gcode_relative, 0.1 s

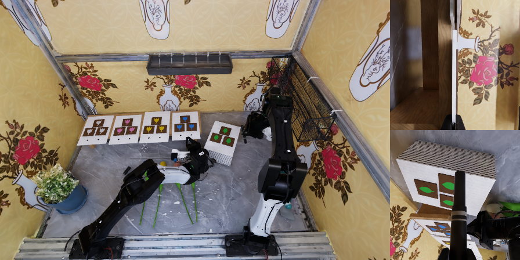R 386 -310 241, 29 35 -89, -94 30 -19, 15. L 457 -58 108, 93 36 -1, 2 -1 100, 2. Camera -132 -97 878, 64 0 -76, -2 -100 -2

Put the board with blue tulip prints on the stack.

T1 G91 G1 X0.0 Y0.0 Z0.0 A0.0 B0.0 C0.0 S0.0
T2 G91 G1 X-0.5 Y-0.3 Z10.9 A-0.3 B-0.4 C-0.1 S0.0
